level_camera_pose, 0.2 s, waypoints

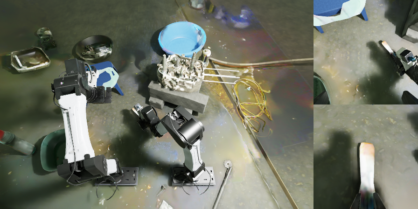R -114 887 468, -48 63 60, 75 -5 66, 16. L -265 594 410, 2 90 44, 100 -3 2, 95. Camera 915, -2 85 53, 100 2 0
R472722367452563560575495566016 L434649353502590544600497502095

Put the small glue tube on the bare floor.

R472723367453564561576494565012 L434649352
